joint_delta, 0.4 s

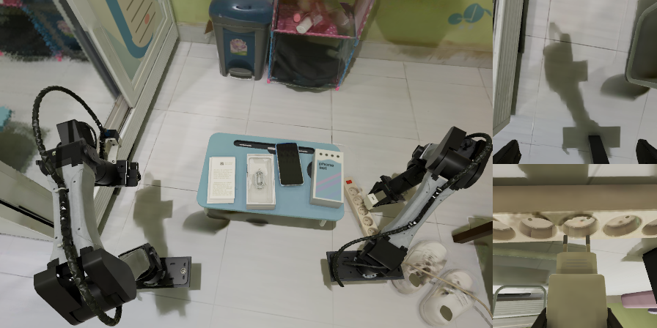R joints -39 139 78 -62 -19 31, 237 -434 121, -20 58 -79, -97 -25 5, 40. L joints 22 67 63 -68 7 21, 229 379 383, 32 0 -95, 0 -100 0, 90. Camera -115 42 1061, 48 -1 -87, -3 -100 0

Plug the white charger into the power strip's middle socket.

R496516506466488519486 L500500500500500500499
